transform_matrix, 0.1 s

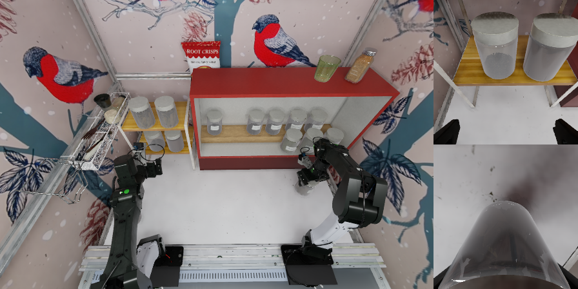R 292 -382 102, -1 -1 -100, 23 -97 0, 80. L 321 354 256, 90 0 -44, 0 -100 0, 92. Camera -123 66 883, 65 0 -76, -1 -100 0
right matrix: 0.974 0.227 -0.013 0.292 0.227 -0.974 -0.007 -0.382 -0.014 0.004 -1.000 0.102; gripper: 0.080
left matrix: 0.440 0.004 0.898 0.321 0.002 -1.000 0.004 0.354 0.898 0.000 -0.440 0.256; gripper: 0.092

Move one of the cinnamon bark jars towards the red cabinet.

right matrix: 0.998 -0.057 -0.006 0.295 -0.057 -0.998 -0.001 -0.361 -0.006 0.002 -1.000 0.100; gripper: 0.074
left matrix: 0.439 0.002 0.899 0.321 0.001 -1.000 0.002 0.354 0.899 0.000 -0.439 0.256
